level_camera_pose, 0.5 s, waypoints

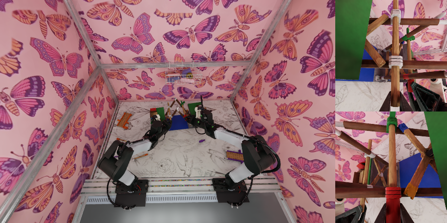R 130 721 525, -63 44 64, 62 78 8, 17. L 13 721 498, 55 28 79, 40 -91 5, 11. Camera 886, -1 77 64, 100 1 0
R532680381437544564562578508017 L503680374555528579540409505011

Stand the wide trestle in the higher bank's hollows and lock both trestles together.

R533681381437545564562578507000 L504680374555527579540408504000
